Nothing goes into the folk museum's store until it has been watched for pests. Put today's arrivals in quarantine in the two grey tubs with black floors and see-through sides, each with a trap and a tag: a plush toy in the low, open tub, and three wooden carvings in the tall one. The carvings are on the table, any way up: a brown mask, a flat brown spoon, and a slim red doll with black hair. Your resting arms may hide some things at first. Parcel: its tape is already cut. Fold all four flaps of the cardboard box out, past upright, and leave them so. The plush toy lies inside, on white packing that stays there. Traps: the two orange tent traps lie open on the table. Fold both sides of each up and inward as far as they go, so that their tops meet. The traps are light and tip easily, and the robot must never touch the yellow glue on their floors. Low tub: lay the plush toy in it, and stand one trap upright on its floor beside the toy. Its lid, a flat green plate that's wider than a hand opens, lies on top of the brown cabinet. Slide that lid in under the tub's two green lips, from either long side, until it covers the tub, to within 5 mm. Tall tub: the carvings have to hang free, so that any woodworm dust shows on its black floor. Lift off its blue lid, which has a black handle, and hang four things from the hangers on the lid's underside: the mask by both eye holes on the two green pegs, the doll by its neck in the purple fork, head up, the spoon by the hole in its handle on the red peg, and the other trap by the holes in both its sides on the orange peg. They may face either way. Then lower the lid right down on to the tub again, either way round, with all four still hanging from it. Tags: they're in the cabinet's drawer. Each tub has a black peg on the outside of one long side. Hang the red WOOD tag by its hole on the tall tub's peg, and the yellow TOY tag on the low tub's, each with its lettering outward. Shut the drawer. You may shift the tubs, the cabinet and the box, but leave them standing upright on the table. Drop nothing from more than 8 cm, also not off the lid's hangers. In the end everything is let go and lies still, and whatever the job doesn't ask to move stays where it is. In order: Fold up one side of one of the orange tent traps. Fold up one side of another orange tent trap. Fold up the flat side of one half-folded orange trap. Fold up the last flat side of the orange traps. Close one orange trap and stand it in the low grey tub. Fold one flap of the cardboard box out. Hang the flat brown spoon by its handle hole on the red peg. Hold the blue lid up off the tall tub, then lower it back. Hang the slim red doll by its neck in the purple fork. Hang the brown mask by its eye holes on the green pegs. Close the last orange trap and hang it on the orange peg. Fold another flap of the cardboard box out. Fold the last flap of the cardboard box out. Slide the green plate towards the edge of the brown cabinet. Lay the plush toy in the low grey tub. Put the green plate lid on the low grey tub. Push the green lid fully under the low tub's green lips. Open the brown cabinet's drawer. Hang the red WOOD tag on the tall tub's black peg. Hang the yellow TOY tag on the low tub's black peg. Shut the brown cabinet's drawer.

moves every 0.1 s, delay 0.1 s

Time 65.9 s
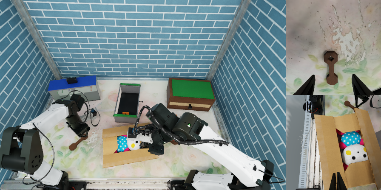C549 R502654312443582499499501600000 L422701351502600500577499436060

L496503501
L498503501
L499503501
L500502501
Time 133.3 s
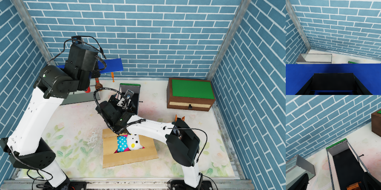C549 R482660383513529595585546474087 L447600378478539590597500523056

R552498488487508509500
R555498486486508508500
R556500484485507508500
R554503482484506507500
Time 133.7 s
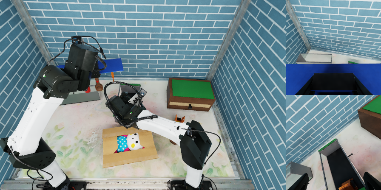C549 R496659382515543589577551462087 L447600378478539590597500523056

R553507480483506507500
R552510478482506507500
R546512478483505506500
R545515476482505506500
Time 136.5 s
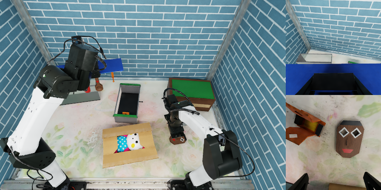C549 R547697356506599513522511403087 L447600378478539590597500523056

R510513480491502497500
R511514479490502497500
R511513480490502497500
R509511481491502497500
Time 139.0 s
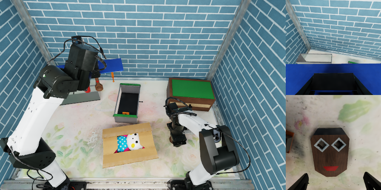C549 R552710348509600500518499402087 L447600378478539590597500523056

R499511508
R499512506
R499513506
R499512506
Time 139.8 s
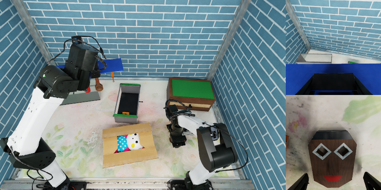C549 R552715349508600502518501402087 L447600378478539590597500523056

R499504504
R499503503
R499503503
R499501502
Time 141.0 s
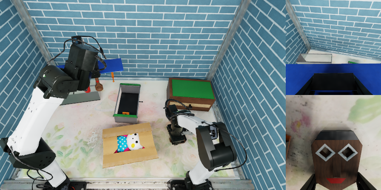C549 R552716350508600503519501402061 L447600378478539590597500523056

R500500500500500500460
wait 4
R500485499 L509503509
R499471499 L517507518501501501490
R493458498501496499490 L524512520
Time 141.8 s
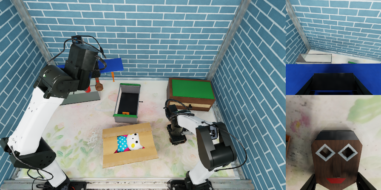C549 R552714350508600501519499402061 L448600379479538590597499523056

R486450498504493499490 L527516518501501501490
R483452493504491498490 L526515514
R480456494505488497490 L527513512503501501490
R479459499508486495490 L527511511504501500490
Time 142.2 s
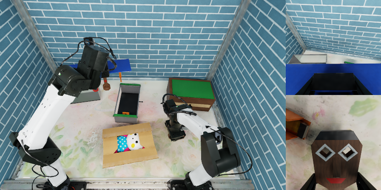C549 R547702351508600506526504403061 L456604383481539590598500520056

R483465502508488496490 L523509509503500501490
R484469514512488495490 L524509509504499500490
R485472525515487495490 L525511511504498500490
R487477524514489495490 L519509509504498500490
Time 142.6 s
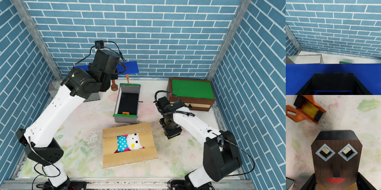C549 R540693352511598515541510409061 L465608386484537592599500517056

R485480532515489495490 L511507507502497500490
R484482539517489495490 L503505505502497501490
R483483540517490495490 L499501503502496501490
R481481545519490495490 L498499502502497500490
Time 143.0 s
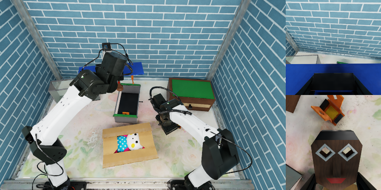C549 R536690360513595527551516416061 L469610387484536592599500517056

R479479548521489495490 L497499501502497500490
R480480547520490496490 L498500501
R477478547521489495490
R475475549523489495490
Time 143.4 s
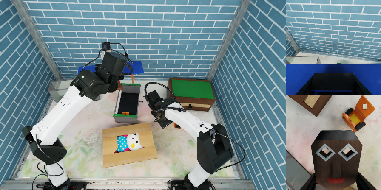C549 R531688371515591540560523424061 L468610388482535592598500519056

R476474544522490496490
R472470543523489495490
R469465542524488494490
R472467536521490495490
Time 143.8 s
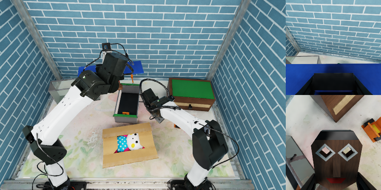C549 R524685380515583554571529436061 L468610388482534592598500520056

R468463528522489495490
R466460522523488494490
R470463518520491496490 L499498499
R467460511520490497490
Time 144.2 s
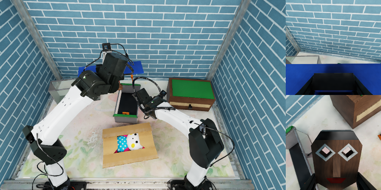C549 R517681384514575565580530448061 L468610388482535592598500520056

R467457505520490497490 L499498499
R467458502520491497490
R465456496521490498490
R467454492522490498490
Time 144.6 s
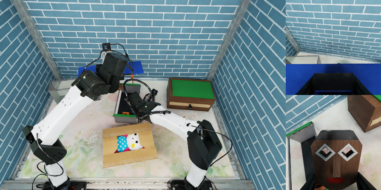C549 R506676382509566575589528464061 L468610388482535592598500520056

R471456490521492499490
R470455487523492500490
R469453487524492500490
R473456489523494501490
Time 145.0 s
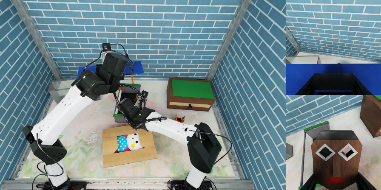C549 R496671376503555584595525480061 L468610388482535592598500520056

R470454489524494502490
R468453489525495503490
R471455490523496504490
R467454491523496504490
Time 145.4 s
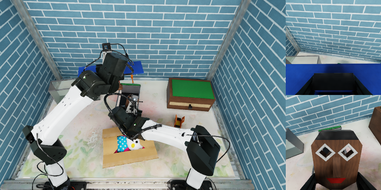C549 R487667372497543590597522493061 L468610388482535592598500520056

R465457493523497503490
R464461493522497502490
R460463494520497501490
R459460495520496501490
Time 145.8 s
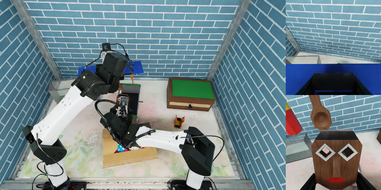C549 R474661368491526596599516505061 L468610388482534592598500520056

R457454496520496502490
R468454497517497506490
R468450497516497506490
R467450497516496506490
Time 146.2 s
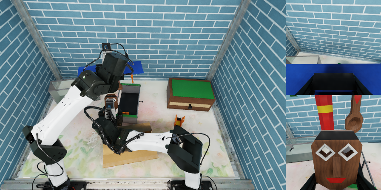C549 R463657367487514598599506512061 L468610388482535592598500520056

R463450497516495505490
R467456495514495505490
R474460498512496505490
R480461502511497506490
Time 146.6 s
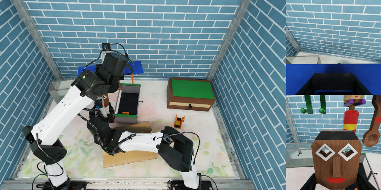C549 R453651367483505598599499517061 L468610388482535592598500520056

R483462504510497507490
R486465504509497508490
R489468504507497509490
R489469504507496509490
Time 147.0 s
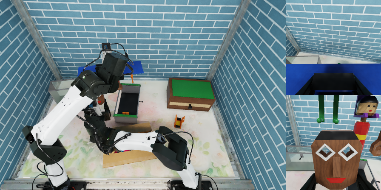C549 R449649368483501599598495517061 L468610388482534592598500520056

R489469503507496509490
R489470504507496509490
R489470504506496509490
R491472502506496510490
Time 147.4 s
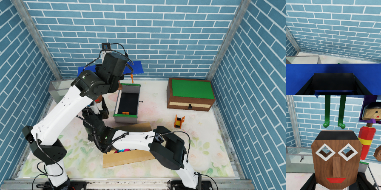C549 R447647370482498598598492518061 L468610388482534592598500520056

R494472501505496511490
R496474499505496511490
R496474499504497511490
R497474499504497511490
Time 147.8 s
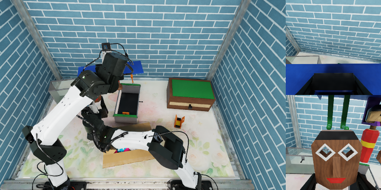C549 R446647370482498598598492518061 L468610388482534592598500520056

R497475499504497511490
R497477499504497510490
R499483499503498508490
R500488499502499506490
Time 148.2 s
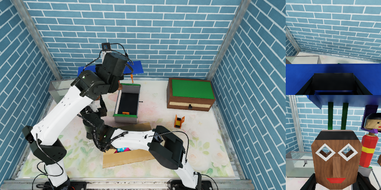C549 R445642370480494598598498520061 L468610388482534592598500520056

R501493499501499503490
R501496500
R501497500
R501498500
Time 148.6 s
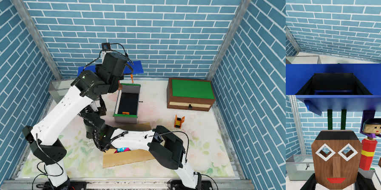C549 R445641370479492597598500521061 L468610388482534592598500520056

R502498500
R501498500
R501498499
R501498499
R501498499
R501498499
R501498500
R501498500
R501498500
R501498499
R501498500
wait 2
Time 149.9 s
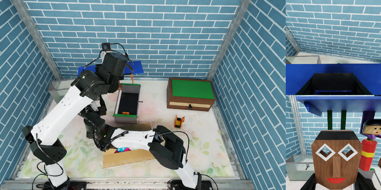C549 R445641370479492597598500521061 L468610388482534592598500520056

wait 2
R500500503
R500499506
R500499507
R499498508
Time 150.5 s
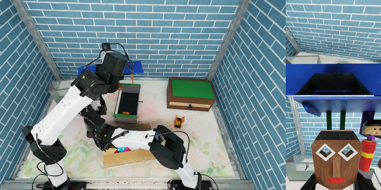C549 R445640371479493598598500521061 L468610388482534592598500520056

R498500507
R497501506
R496504506
R495505506
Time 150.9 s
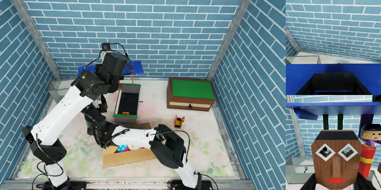C549 R446639373480492598598501520061 L468610388482534592598500520056

R495506506
R495508504
R494510503
R494511502
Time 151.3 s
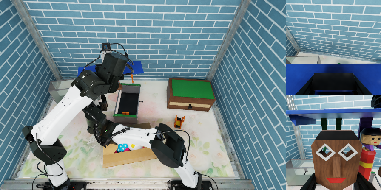C549 R446637374480491598598502520061 L468610388482534592598500520056

R494511502
R494511502
R495511502
R495512502
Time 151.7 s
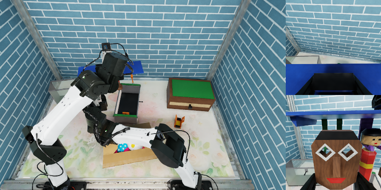C549 R446637374479491597598502521061 L468610388482534592598500520056

R496512501
R497509501
R499505501
R500503501
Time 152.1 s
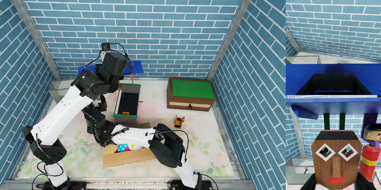C549 R445639375479492597598500521061 L468610388482535592598500520056

hold
R501498499
R501498499
R501498499
R501498499
R501498499
R501498500
R501498500
R501498500
R501498499
R501498500
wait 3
R500498502
R500498505
R499498508
R498498510
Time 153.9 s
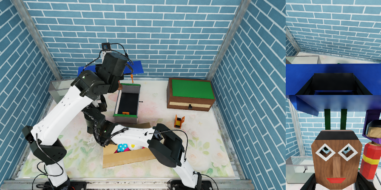C549 R445640376479493598598500521061 L468610388482534592598500519056

R497500508
R496501509
R497502511
R497501510
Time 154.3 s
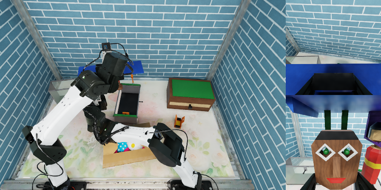C549 R444640377479493597598500521061 L468610388482534592598500519056

R497503509
R497504508
R497504507
R497504505
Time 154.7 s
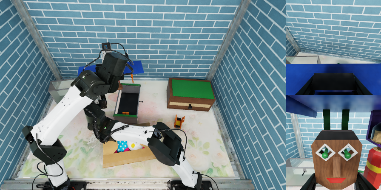C549 R444639379479492597598500521061 L468610388482534592598500519056

R497505504
R497505503
R497505503
R497504503
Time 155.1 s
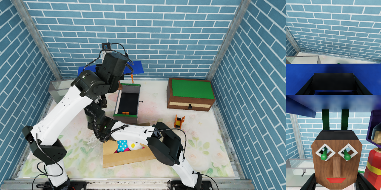C549 R444639379479492597598500521061 L468610388482534592598500519056

R498503501
R498502500
hold
hold
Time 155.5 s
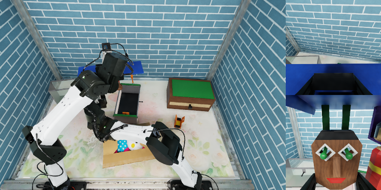C549 R444640380479493598598500521061 L468610387482535592598500519056

R499500500500499500515
R499500500500499500515
R500499500500499500513
hold
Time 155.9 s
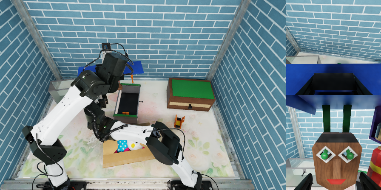C549 R443641380478493597598500522074 L468610387482535592598500519056

hold
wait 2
R502500491
R503500482
R511502471
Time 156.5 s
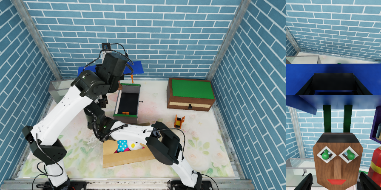C549 R443641380478493597598500522074 L468610387482535592598500519056

R518501459499502500500
R520491461500503502500
R533483476500506503500
R545485493500509502500
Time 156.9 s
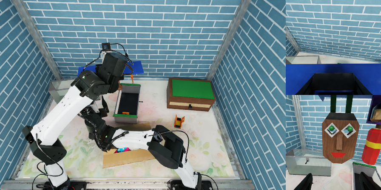C549 R445645369476495597597498524074 L468610387482535592598500519056

R555493501498511499500
R547495504498510499500
R546497504498510499500
R547501503498509498500
